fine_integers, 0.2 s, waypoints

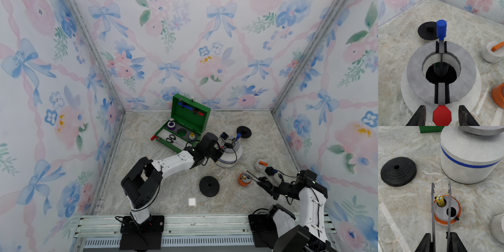R 161 -266 129, 50 60 -63, 76 -65 -1, 24. L 328 -88 166, 47 -67 -57, -82 -58 1, 39. Camera -94 95 902, 61 -2 -79, -1 -100 1
16119,-26559,12897,-23082,-10681,-11017,2426,32765,-8798,16592,21836,-11253,11371,3906

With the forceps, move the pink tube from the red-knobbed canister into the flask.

16091,-26532,12896,-23079,-10671,-11006,2366,32765,-8798,16592,21836,-11253,11371,744
